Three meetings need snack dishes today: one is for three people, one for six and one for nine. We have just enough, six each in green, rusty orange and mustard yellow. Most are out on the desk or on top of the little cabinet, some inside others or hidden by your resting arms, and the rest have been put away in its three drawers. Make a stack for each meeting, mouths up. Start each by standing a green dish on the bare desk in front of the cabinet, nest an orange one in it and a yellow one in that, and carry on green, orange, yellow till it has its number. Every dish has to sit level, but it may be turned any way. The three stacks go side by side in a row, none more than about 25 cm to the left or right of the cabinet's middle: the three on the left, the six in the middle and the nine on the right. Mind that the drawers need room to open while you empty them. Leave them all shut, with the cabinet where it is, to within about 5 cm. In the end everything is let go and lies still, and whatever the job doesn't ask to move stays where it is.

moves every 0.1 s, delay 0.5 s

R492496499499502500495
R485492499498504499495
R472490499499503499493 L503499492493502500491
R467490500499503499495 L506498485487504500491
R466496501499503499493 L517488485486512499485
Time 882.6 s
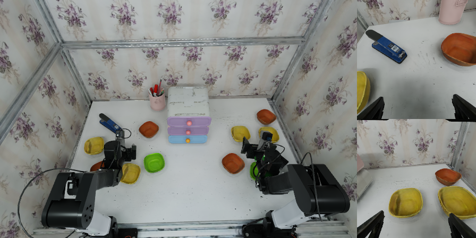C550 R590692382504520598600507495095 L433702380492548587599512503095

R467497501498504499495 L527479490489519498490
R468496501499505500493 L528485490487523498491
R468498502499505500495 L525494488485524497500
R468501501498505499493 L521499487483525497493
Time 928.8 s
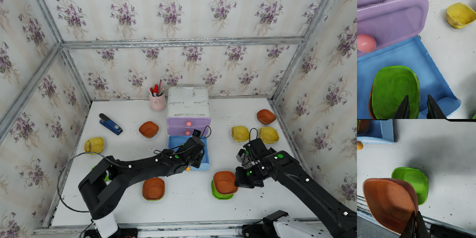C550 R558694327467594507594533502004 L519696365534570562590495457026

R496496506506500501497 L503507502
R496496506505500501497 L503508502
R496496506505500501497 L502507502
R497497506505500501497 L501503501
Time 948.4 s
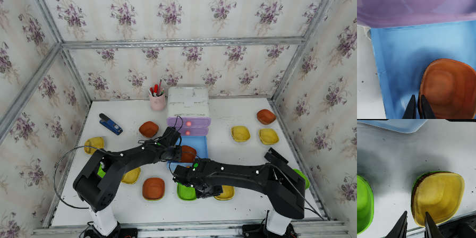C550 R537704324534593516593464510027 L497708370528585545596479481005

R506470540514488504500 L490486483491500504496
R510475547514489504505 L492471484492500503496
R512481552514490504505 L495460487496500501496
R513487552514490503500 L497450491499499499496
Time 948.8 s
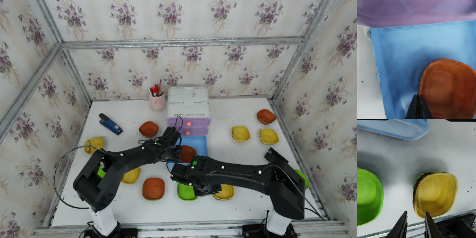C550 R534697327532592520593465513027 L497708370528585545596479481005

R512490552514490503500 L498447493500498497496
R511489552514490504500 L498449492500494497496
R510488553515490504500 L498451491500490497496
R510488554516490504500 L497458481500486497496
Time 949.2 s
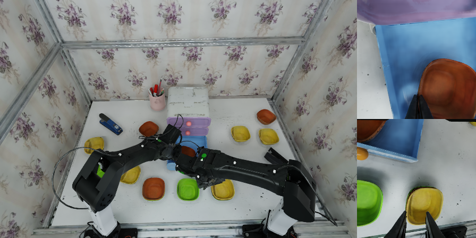C550 R537691337527591532593467518031 L496703369525588540597481482005

R510487555516491504500 L496463472500483497496
R510486556516491505500 L496473461500484497496
R510485557517491505500 L496478458501485497496
R510485556517491505505 L496486457501485497496
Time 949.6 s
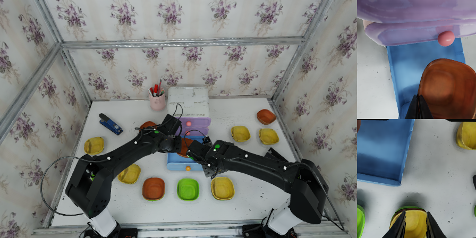C550 R543691350523589540592467521031 L497687370526586544597478487005

R509484555517490505505 L494495456500485498496
R507484555518490506500 L494503456500487498496
R507485555518490506500 L495506457500488498496
R511491550515492505500 L496511457500489498496
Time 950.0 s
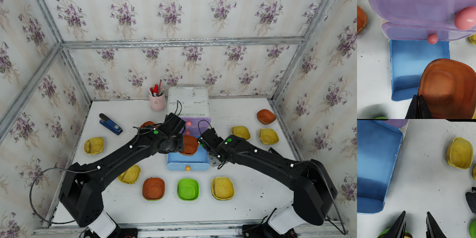C550 R550691363519585548591466523031 L499676361524584548596474498005

R516496546513495504500 L497513459501490498496
R517502545510497503500 L496520461500491499496
R516506546507498502500 L495523465501491499496
R507501537507498503500 L494515479501491498496
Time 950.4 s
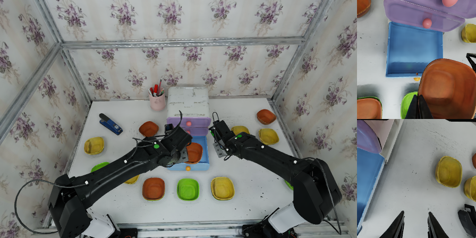C550 R556691375515581557590466525035 L501676347522583550595471506005

R504497535507498503500 L494514484502491498496
R502492535508498503500 L495513487503491497496
R504493536508499503500 L494516486503492498496
R503493531508500503500 L494512488502494499496
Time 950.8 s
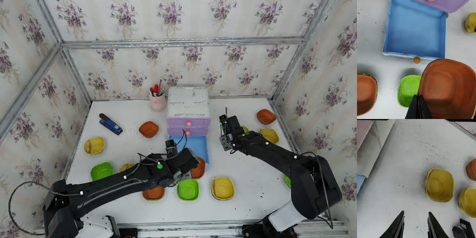C550 R564695385514579560591465525035 L503682333521584550595470511005

R500489524508499503500 L494509493502494499496
R497485521509499503500 L494508495503495499496
R496484521509499503500 L493511493502496500496
R497484520508499503500 L492511493502497501496
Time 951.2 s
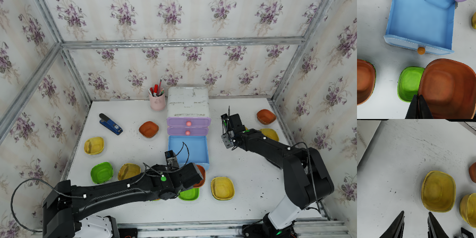C550 R567699391514580559590465525035 L504687327519584551594469517005

R497485519508499503500 L492510495502497501496
R498487516507499503500 L492510495502497502496
R498492511505500502500 L492510495502498502496
R498496506 L492509495502498502496
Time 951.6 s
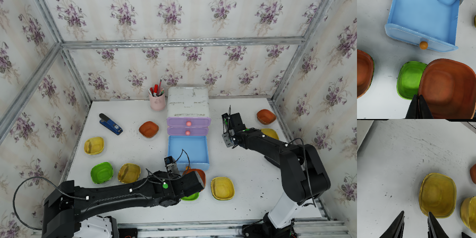C550 R568700392514580559590465525035 L504690325518583552592467520004

R499498503 L492508497501498503496
L492506499501498503496
L492505499502499503496
L492505500502499503496
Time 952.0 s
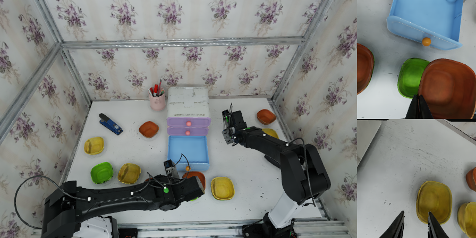C550 R567697396512576564591466524035 L504691324519583553592466522004

L492505500502499503496
L492504499501500503496
L495502499
L496501499
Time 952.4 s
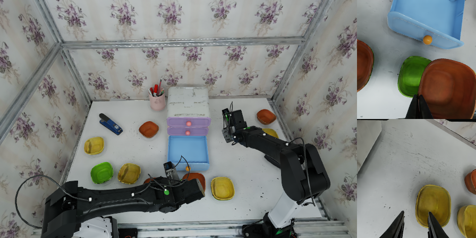C550 R567696397511575565591466523035 L504692323518583552591466523004

L497500499
L497500500
hold
hold
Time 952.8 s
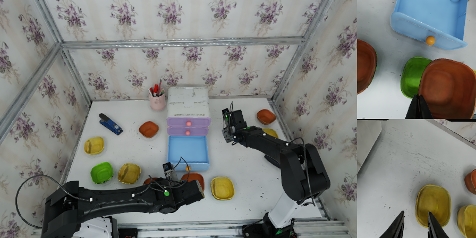C550 R567696397511575565591466523035 L503694323516583554592467523004

hold
hold
hold
hold
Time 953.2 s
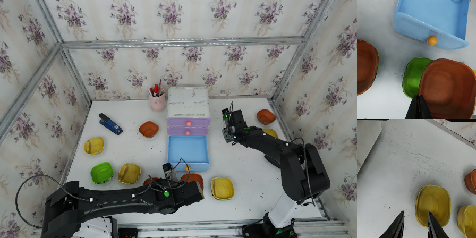C550 R567696397511575565591466523035 L502694323515583554592468523004

hold
R502511502501499500500
R504521505503498501500
R508531502502499500500
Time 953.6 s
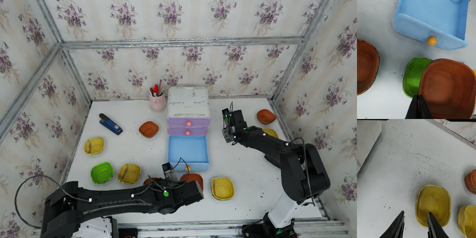C550 R567696397511575565591466523035 L502694323516583554592468523004

R511537498500499500500
R510531497499499500500
R508524498499500500500
R504513501500499500490
R501506502501499500490
R499499504503499501468
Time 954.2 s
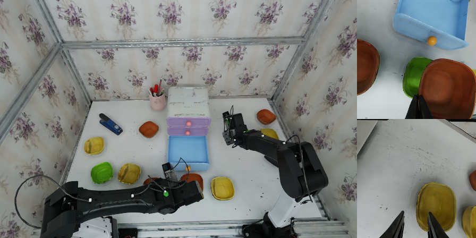C550 R569705396512576563591466524035 L502694323516583554592468522004

R499495507503499501474
R499496506503499501491
R499498503
R499498503
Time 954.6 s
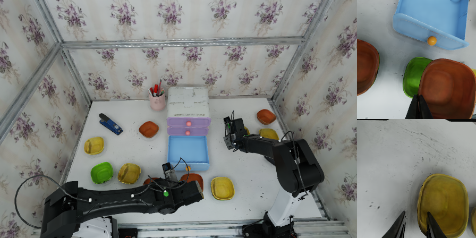C550 R571710396513577562591466524026 L502694323516583554592468522004

R499498503
R496491496497494500497
R494483489493488499497
R493470487494484500497 L497507503500499504496
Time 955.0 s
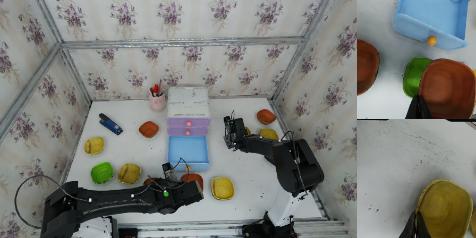C550 R571710397513576563591465523004 L502694323516583554592468522004

R494457487497482501497 L494514507500499508496
R493449487500482501497 L497521510500499508496
R491450485501481501497 L502526513500498507496
R486456479501480501497 L497530508500498508496
R484461475501479501497 L491533504500499508496
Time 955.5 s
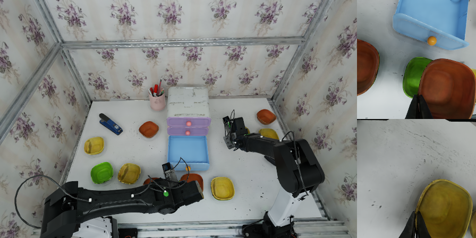C550 R570708395508580560589467532004 L502694323516583554592468522004

R481466471501480501497 L490524502500499506496
R479470469502480501497 L494513503501499504496
R475476466501481501497 L502504503502500501523
R473484463501481501497 L504502501502501501523
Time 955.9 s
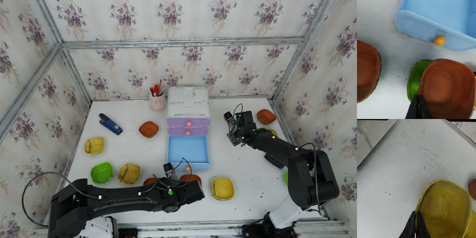C550 R569693392497579562583467545004 L501700325509585552594476524004

R470493459499481501497 L503502501502501501517
R471498458498482500497 L501503502
R471499459499483500497 L492492499500497503500
R471500459499483500497 L482480496499495504500
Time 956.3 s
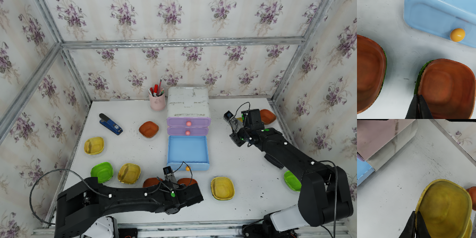C550 R565682385486576563575466557004 L499706324505586551595480524009

R472501458499483500497 L479468496498487501500
R473501459499484501497 L481459498497480495500
R473502459499484501497 L476465502496477493505
R473502460499484501497 L467476504495476493505
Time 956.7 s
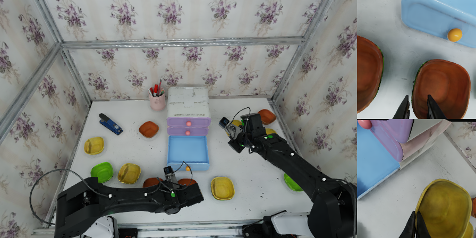C550 R556680374475576560564466569004 L499706324506586551595479523026

R473502460499484500497 L458486504494476494500
R474501460500485500497 L457491503494478494500
R474501460500485500497 L455498502494480495500
R475501461500485501497 L455503501493482495500
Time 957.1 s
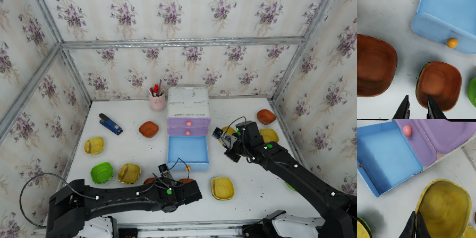C550 R547679363466576555552466579004 L495695323504586551591476535028

R475501463500485501497 L456504502494482495500
R475501463500485501497 L458504503495483494500
R474502462500484501497 L458505504495482494506
R474503462500484501497 L457506505495481494506
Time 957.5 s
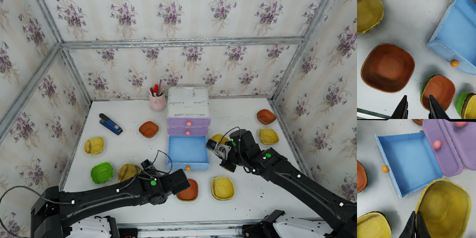C550 R538679351457576549538466586004 L482690326500588548578470555030

R475506462501483501497 L458508505495482494500
R474507463501482502497 L460509503495484495500
R482504475501487503497 L476508500495491496500
R484505479501488503497 L481509500495493496500
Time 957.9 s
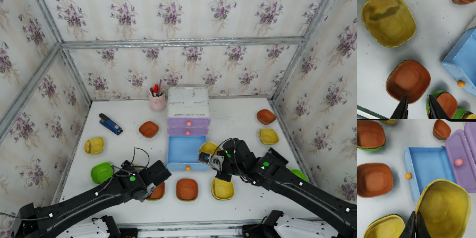C550 R529679340448575541522466591004 L468690328497589546562466571033

R485508481501488503497 L483510501496493496500
R485512479501486502497 L479511502496491496500
R488510483501489502497 L487507502498495496500
R491510488501491502497 L492506503499497496500
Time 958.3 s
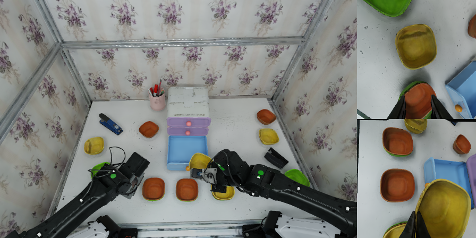C550 R521681329443576531506466594004 L453691330492590542542465584036

R493509491500492502497 L494506503499497496500
R494511492500493502497 L493506503499497497500
R495510493500493502497 L495505503499497497500
R496509493500494502497 L496505503499498497500
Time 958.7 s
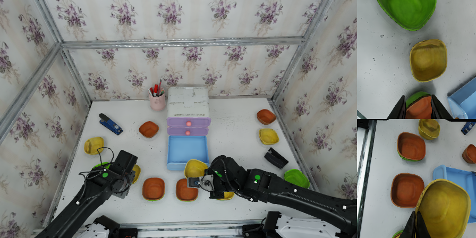C550 R518685324440576525497466594004 L446694330491592538533467589036

R495508494500494502497 L495505504499497497500
R495508494500494502497 L495505503499497498500
R496508494500494501497 L496505503499498498500
R497505494500495501497 L499504503
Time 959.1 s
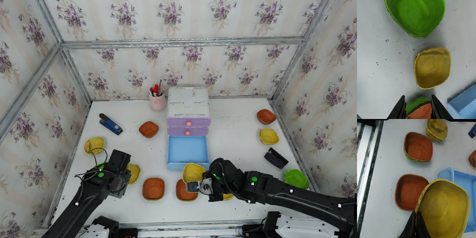C550 R518688323439576522492467594004 L443696330491593537528467590036

R497502495500496502497 L500503503
R497501496500497502497 L502502502
R498501496500497502497 L502502502
R498502496 L501502502
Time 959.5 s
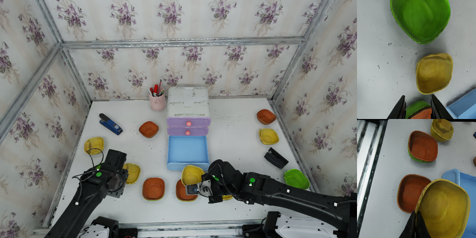C550 R517691322439576520489467594004 L441697331491593536524467591036

R498502496 L501502502
R499501496 L501501501
R499499497
R499498499
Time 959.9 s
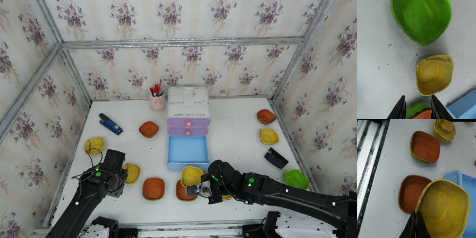C550 R517691322438576519488467593004 L440697331491593536524467591036

R500498500
hold
hold
hold
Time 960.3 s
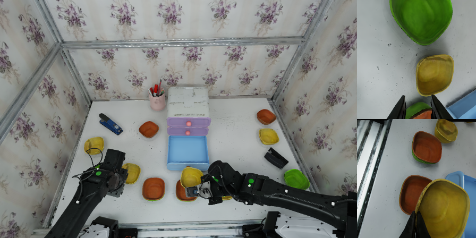C550 R516692321437576518486467593004 L441697331492593535524467592036

hold
hold
hold
R500507496500495496497
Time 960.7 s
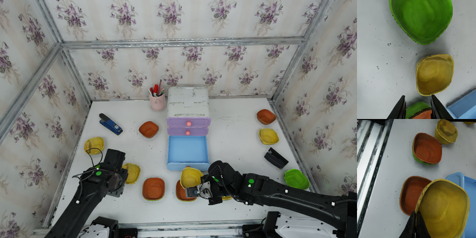C550 R516691321437575517486467593004 L441698331492593535524468592036

R499513491500490492497
R497517490500488489497
R495518489500487489497
R488510494501490493497
R482505499502492497497
R489515498500495497497
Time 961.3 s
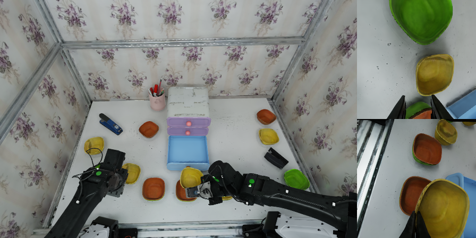C550 R516692321437576516483466592004 L441698331492593535524468592036

R498525495498497495497
R501521495498498496497
R503516495498499497497
R500506498500499499524
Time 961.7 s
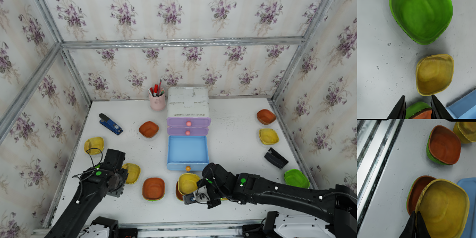C550 R515698318444582510470469590004 L441698331492593535524468592036

R498503499500499499524
R499503498500499499517
R500503498
R500503498
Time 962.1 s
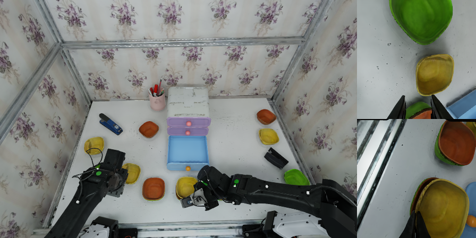C550 R514704317446584508467471590004 L441698331492593535524468592036

R501503499
R501502500
hold
R509492501500506496500
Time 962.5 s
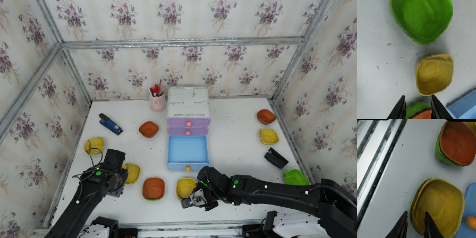C550 R514704317446584508467470589026 L441698331492593535524468592036

R518484501500511492500
R514470507504516494500
R506458515509519499500
R506464528511523500500
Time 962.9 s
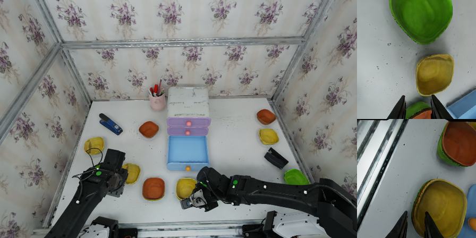C550 R514704317446584507466471589026 L441698331492593535524468592036

R510475538511526499500
R514485545510526497494 L502509510503500499500
R514489547509526497494 L504518520506500499500
R514493550508526497494 L504527519504499499500
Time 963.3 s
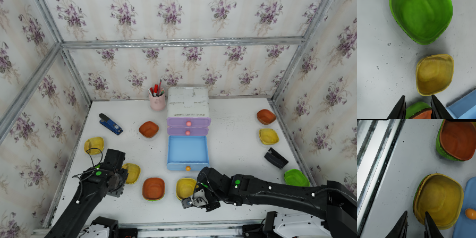C550 R515698317450585514472469591026 L441698331492593535524468592036

R514496549508526498500 L502531514502499500500
R513499548510527499500 L501527506499500500500
R512499549512529500500 L500524500498500501500
R505503544514528502494 L499515500499500500490
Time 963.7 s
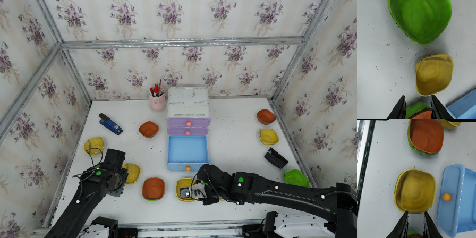C550 R517692327455584531490461591021 L441699333493593537524466591036

R501507540515528503494 L499510500500500500490
R498511535512520502500 L500503501502500500468
R499515531508512500500 L500500501503500499473
R501508535505507500500 L500501500502500500491
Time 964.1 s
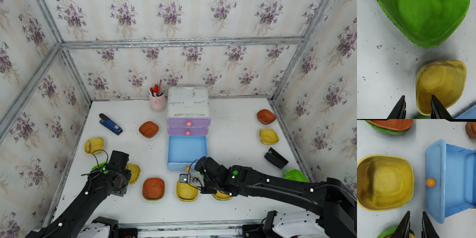C550 R521695338469584545508456589019 L441708335492594534524469592036

R503500543505506501500 L499502498
R504494550505505502500 L499504497
R499490551504502503500 L499504497
R498490551504501503500 L499492495499504500498
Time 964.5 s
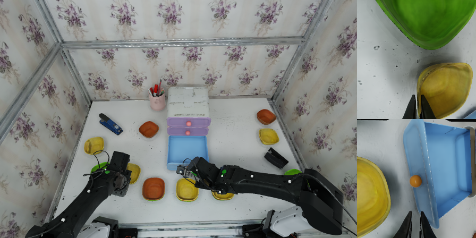C550 R521702347480581556522448583013 L442709335492594535524468592003

R498490551504501502500 L500480493499508500498
R499491550504501502500 L501470492499516500498
R499491550503501501500 L503463493500523500498
R500491550503501502500 L504465491499528500498
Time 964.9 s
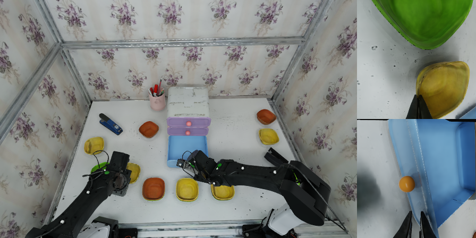C550 R523705358484581557525448581013 L442709336492593535524467592003

R501492550503502502500 L507469488498531500498
R502492544503502501500 L510473487497532500498
R502493539503501501500 L514474487498533500498
R503492536503502501500 L517477488498533499498
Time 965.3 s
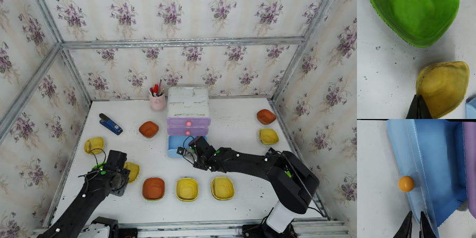C550 R523705372484581557526448581013 L441701335496593537532466588003

R504492535503503501500 L520478489499533499498
R504492526503503501500 L524482490500532499498
R503493518503502501500 L527486490500532499498
R503493512503502501500 L533491491500533499498
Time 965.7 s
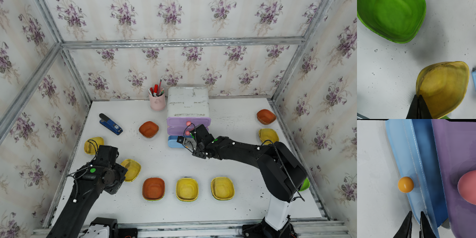C550 R523705385485580558528447580013 L442692333505593536554467577003

R503493511503502501500 L535493492501532498498
R504492500503503501500 L536497494501531498498
R505490489502504500500 L534499495502530498498
R505490489502504501500 L524498499502521498498
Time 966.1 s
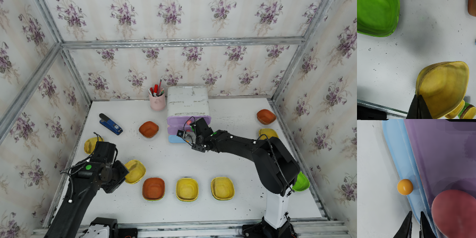C550 R523705391485580558529447580013 L448686330515593532574468558003

R506485484502504501504 L520499501503519497498
R502481482503503501500 L517500503503518497498
R502481480502502501500 L518502503503519497498
R503485483 L515502502503516497498
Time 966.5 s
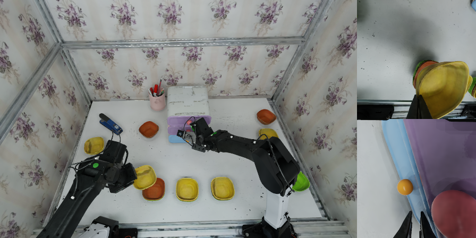C550 R523705390485580558528448580013 L458687327524594524589469533003

R505487487501503500514 L512503502503513497498
R506489488501503499514 L509504501502511497498
R505488488501503499507 L508507500501511497498
R505487489 L508509499500510498498
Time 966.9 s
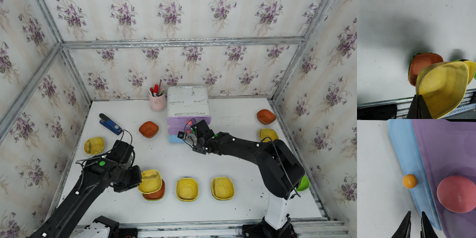C550 R523702386484579559529447579016 L462688326527594519593469518003

R505487489 L507509499500510498498
R506487490 L507508500501510497498
R505489490 L507507500501509497498
R506491492 L507504500501507497498
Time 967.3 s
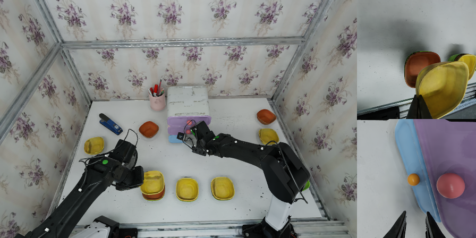C550 R522699383484579559529446579030 L463689326530594518595468509003

R506493494 L506502500501505497498
R506494495 L505501500500503497498
R506494496 L505501500500503497498
R505494496 L505502500500503498498
